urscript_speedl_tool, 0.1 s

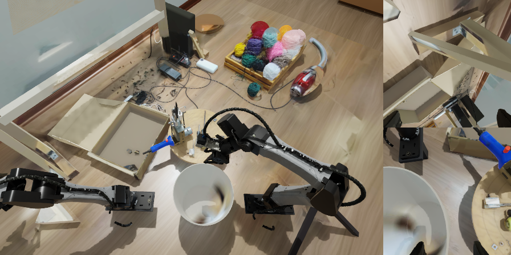R 54 752 309, -66 75 -5, 7 12 99, 46. L -701 783 206, -6 77 64, -62 -53 57, 93. Camera 1076, -1 86 51, 100 1 0

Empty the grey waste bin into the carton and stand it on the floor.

speedl(in_tool([-0.004, 0.005, -0.001, 0.00, 0.00, 0.00]), a=5) # right
rq_move(127) # right
speedl(in_tool([0.000, 0.000, 0.000, 0.00, 0.00, 0.00]), a=5) # left
rq_move(0) # left
